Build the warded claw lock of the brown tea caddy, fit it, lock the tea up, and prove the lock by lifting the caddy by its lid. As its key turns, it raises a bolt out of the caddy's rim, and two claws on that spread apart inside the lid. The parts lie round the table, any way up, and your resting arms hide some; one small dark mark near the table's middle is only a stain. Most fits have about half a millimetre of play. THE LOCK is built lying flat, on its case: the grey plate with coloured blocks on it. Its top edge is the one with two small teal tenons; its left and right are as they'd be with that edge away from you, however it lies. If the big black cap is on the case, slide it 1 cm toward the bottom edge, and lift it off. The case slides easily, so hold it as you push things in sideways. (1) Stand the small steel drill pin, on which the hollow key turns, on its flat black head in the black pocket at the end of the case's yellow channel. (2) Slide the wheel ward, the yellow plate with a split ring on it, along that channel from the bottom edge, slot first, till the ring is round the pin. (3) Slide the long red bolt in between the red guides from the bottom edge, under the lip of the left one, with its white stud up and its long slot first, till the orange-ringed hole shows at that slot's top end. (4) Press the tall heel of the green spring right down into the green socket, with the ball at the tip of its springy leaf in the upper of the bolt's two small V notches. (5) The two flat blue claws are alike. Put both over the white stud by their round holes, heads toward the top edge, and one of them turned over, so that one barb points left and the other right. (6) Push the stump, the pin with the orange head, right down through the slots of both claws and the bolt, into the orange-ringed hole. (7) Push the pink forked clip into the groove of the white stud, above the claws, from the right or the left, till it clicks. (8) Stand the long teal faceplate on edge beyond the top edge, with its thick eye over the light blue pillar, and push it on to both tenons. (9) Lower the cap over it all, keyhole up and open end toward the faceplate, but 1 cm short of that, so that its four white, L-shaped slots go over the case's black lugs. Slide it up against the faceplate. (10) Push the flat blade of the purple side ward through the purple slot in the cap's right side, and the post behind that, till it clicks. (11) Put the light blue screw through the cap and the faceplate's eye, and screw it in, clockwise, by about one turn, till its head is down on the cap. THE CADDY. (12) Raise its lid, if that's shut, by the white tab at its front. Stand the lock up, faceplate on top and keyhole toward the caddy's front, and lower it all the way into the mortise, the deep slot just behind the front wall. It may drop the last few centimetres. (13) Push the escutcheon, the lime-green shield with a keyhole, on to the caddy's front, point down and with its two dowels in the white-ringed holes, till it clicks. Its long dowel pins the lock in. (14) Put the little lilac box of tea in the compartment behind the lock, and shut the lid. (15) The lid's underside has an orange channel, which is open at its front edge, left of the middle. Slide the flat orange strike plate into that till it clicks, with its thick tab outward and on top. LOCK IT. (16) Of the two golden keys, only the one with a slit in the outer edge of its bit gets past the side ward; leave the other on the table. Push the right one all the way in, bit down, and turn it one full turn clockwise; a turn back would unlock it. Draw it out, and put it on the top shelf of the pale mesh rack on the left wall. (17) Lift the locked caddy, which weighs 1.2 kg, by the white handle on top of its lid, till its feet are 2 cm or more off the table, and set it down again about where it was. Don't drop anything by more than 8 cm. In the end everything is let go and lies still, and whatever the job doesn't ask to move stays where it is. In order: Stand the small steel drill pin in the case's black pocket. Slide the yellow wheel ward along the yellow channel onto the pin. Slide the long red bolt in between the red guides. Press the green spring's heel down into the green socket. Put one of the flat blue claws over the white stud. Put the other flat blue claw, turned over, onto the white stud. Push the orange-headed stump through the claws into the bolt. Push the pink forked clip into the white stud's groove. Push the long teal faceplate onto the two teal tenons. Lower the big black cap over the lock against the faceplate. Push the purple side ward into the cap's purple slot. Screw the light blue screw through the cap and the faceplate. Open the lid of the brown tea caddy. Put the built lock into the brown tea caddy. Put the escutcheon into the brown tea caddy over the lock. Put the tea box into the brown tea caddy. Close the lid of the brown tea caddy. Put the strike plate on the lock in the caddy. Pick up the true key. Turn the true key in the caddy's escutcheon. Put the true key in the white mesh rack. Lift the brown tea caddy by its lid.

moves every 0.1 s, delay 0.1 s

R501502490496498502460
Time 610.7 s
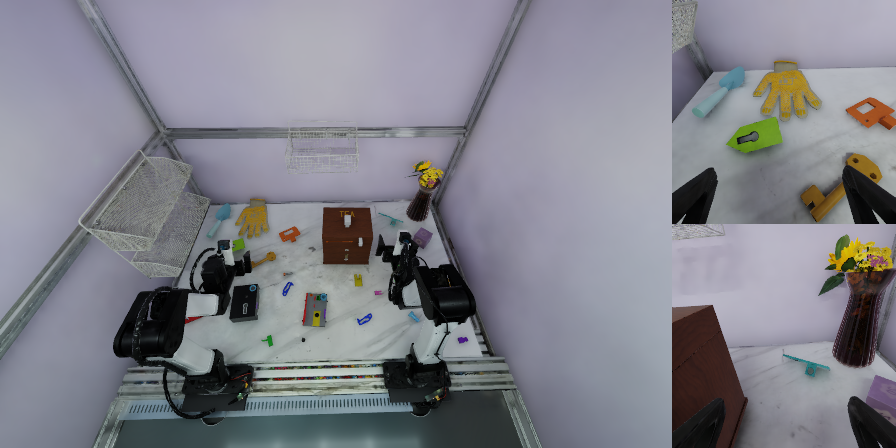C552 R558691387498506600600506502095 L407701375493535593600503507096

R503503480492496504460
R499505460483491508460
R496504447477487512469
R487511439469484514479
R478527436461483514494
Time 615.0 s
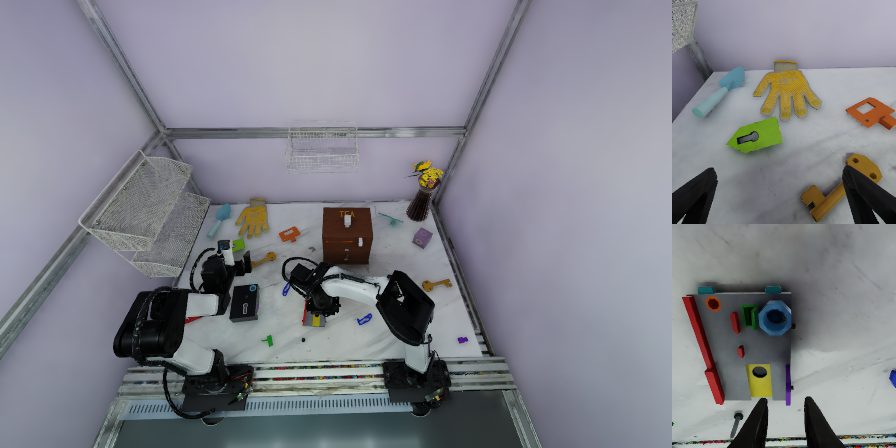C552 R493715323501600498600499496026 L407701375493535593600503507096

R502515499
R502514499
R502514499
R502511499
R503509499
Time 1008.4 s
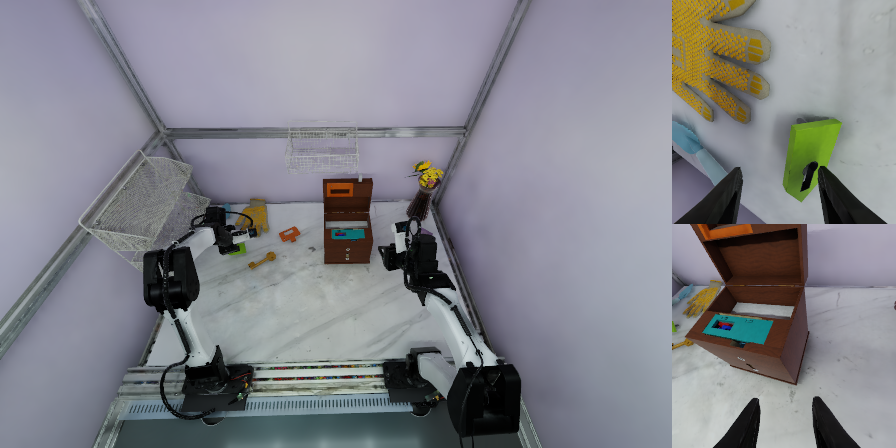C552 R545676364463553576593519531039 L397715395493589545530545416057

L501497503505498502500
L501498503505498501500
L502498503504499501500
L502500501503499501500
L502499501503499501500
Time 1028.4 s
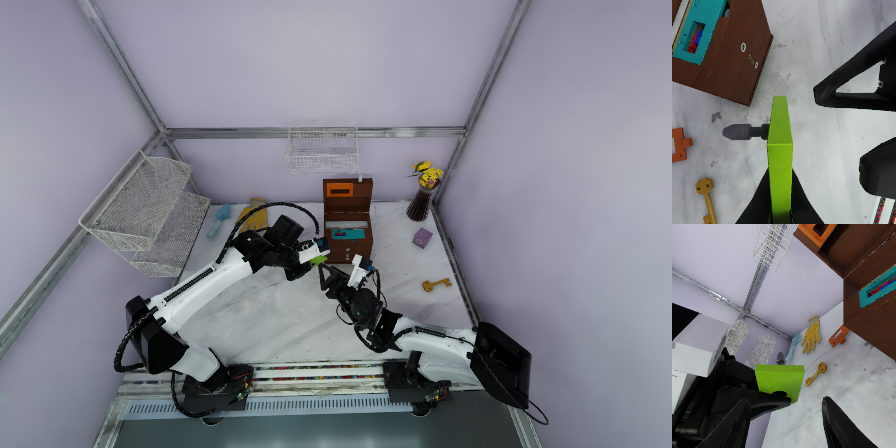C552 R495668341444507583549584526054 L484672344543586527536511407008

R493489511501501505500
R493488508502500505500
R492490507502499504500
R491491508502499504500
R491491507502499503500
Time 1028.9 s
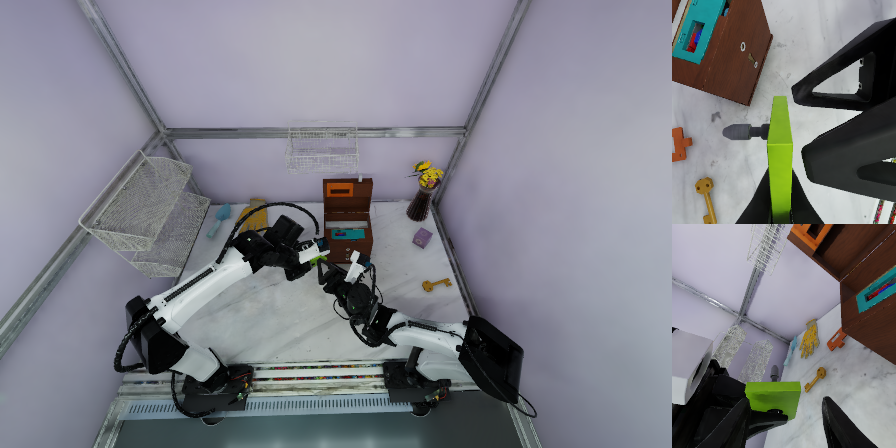C552 R494667345447507584548585524054 L484672344542587527536511407008

R492491506502498503500
R491491507502498503500
R492491506502498503500 L502500498
R493491505502499503500 L503500497
R494491503502499503493 L504500495
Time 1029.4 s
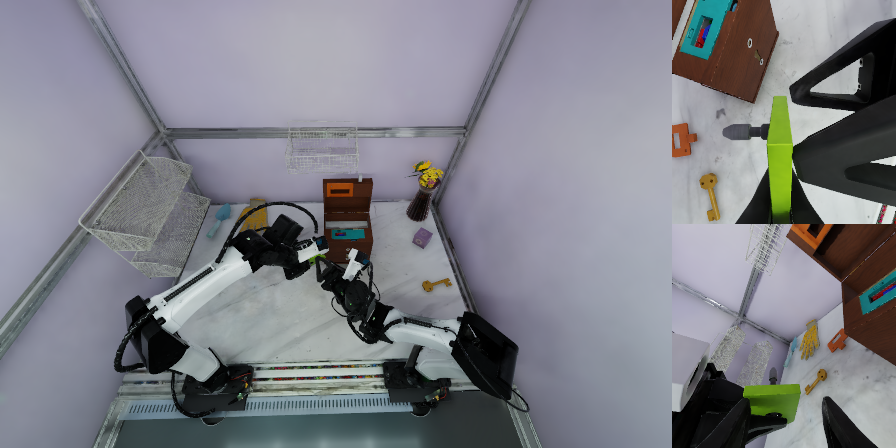C552 R493667346447507584548585524054 L482673345541587529538512408008

R494491503502499503493 L504500495
R494492503502499503486 L504500495
R495493503502499503486 L504500495
R496495503501499502486 L503500495
R497498503500500500486 L503500494499503499500
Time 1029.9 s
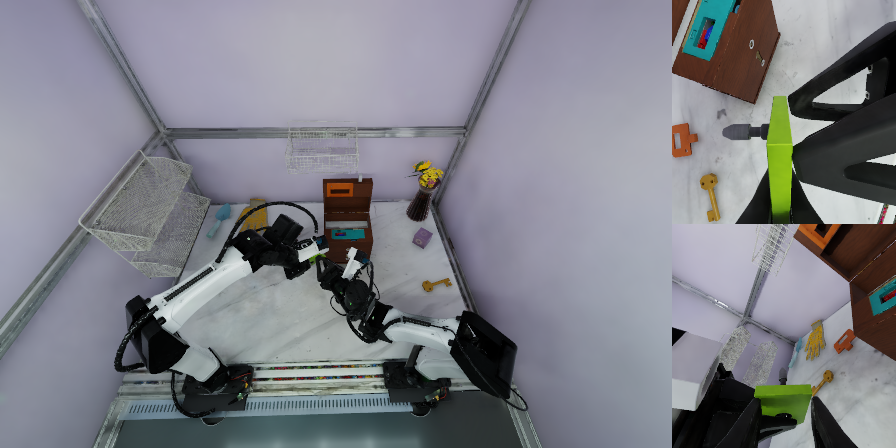C552 R492665346445504583545586526035 L483672345541586529539513409008

R498500503500500500486 L503501494499503499500
R499502503499501499486 L503500494499503499500
R500505503499501499487 L502501493498503499500
R501507503499501498489 L502501492498503499500
R501508503498502498492 L501502492498503500500
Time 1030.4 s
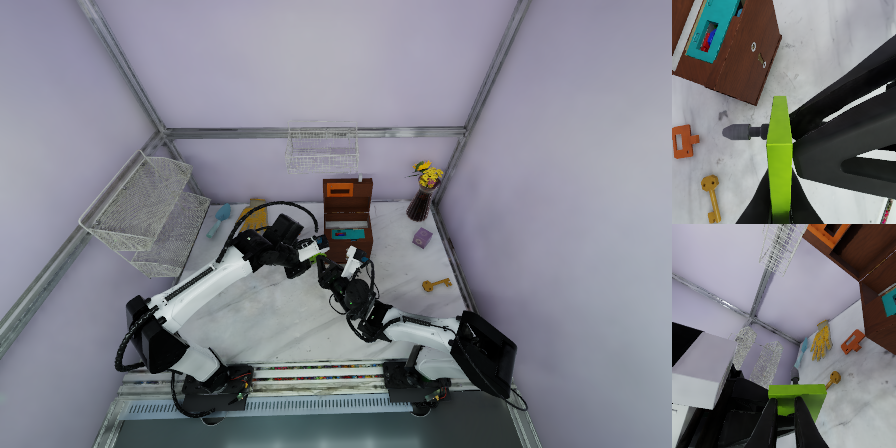C552 R491663346444501583542586528009 L483672346541586530539513409008

R502508503498502498495 L501502492498503500500
R502507503498502498500 L501502492498503500500
R502506503499502498500 L501502492498503500500
R502506503499502498500 L501502492498503500500
R502506503499502498500 L501502492498503500500
R502506503499502498500 L501502492498503500500
R502506503499502498500 L501502492498503500500
R502506503499502498500 L501502492498503500500
R502506503499502498500 L501502492498503500500
R502506503499501498500 L501502492498503500500
R502506503499501498500 L501502492498503500500
R502506503499501498500 L501502492498503500500
R502506502499501498500 L501502492498503500500
R503506500499501498500 L501502492498503500500
R504506497499502498500 L501502492498503500500
R506506495499502498500 L501502492498503500500
R507506493499502498500 L501502492498503500500
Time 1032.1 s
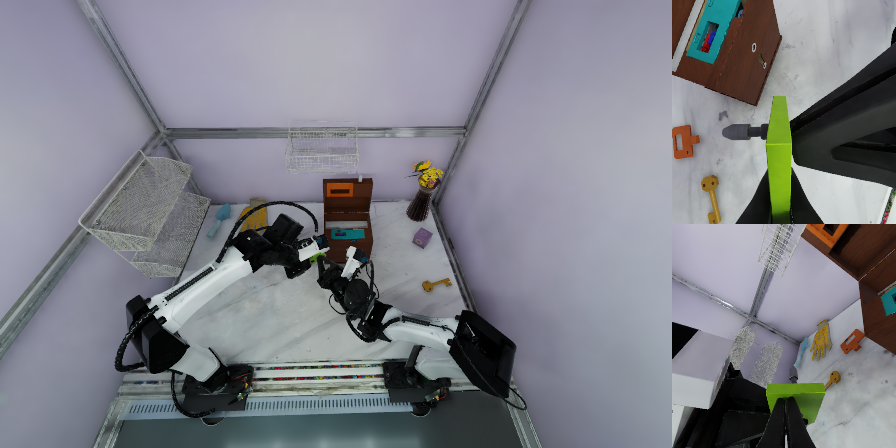C552 R490663346444501583542586527000 L483672346542586530539513409008

R508506491499501498540 L501502492498502500500
R509506490499501498540 L500502493
R509506491499501498540 L499502495
R508506493499501498523 L497501498
R508507495499502498515 L496500499
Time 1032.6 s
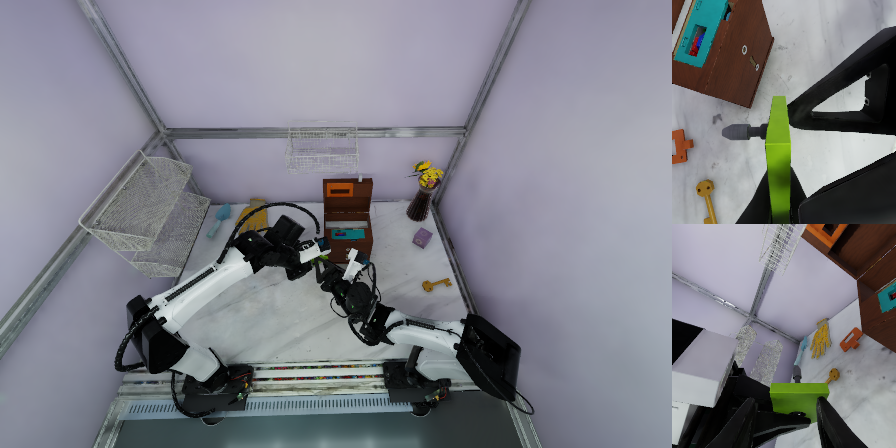C552 R492663344444502583542586527056 L484673344543586527536511407008

R507508496499502498500 L496500500
R506508497 L496500501
R505506497 L496499502
R505505497 L497498502
R505504497 L497498502
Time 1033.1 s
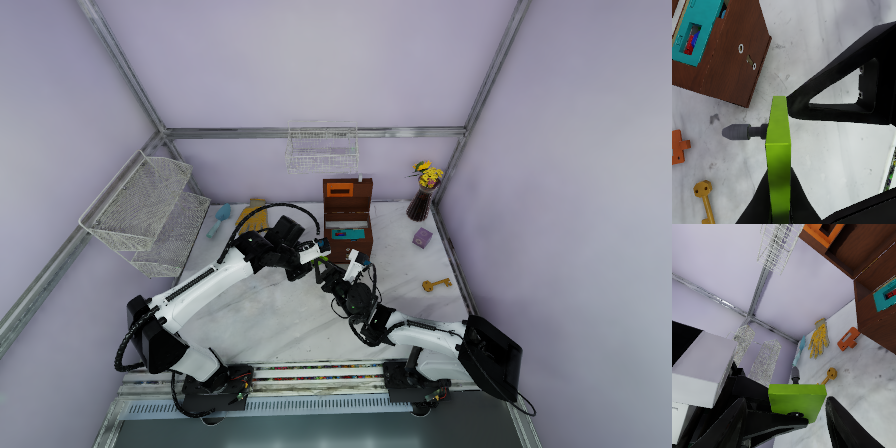C552 R492664344444503583544586526060 L484673343543587526535510407008

R505503497 L497498503
R502500497 L497498510503497500500
R500499497 L498499511503497500500
R499499498 L499499510503497500500
R498500498 L499499510503498500500
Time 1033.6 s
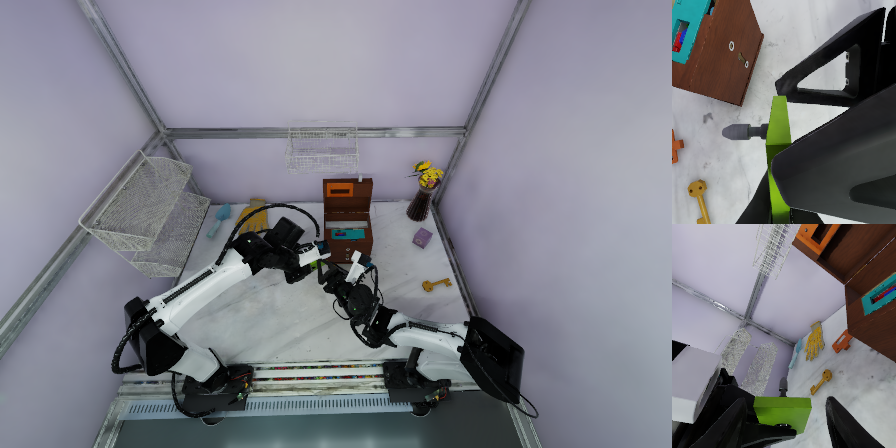C552 R494665344447503584545586525060 L484673341544587524534508406008

R498499499 L499499509503498500500
R498499499 L499500507
R498500499 L500500505
R498499499 L500501503
hold
